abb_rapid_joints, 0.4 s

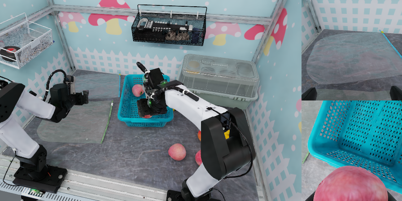R joints 37 82 65 -41 -6 10, 281 -76 173, 36 40 -84, 51 -84 -17, 66. L joints -3 87 23 46 -11 -4, 395 317 119, 94 15 -31, 15 -99 -1, 94. Camera -242 -194 744, 71 14 -69, 19 -98 0
T_ROB_R: MoveAbsJ [36.8,81.6,65.0,-41.1,-5.7,9.7], vmax, fine, tool0;
T_ROB_R: g_MoveTo 66.3;
T_ROB_L: MoveAbsJ [-3.3,87.1,22.8,45.9,-11.2,-3.7], vmax, fine, tool0;
T_ROB_L: g_MoveTo 93.8;

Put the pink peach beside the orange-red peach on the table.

T_ROB_R: MoveAbsJ [43.4,67.6,50.3,-38.1,3.8,23.0], vmax, fine, tool0;
T_ROB_R: g_MoveTo 63.6;
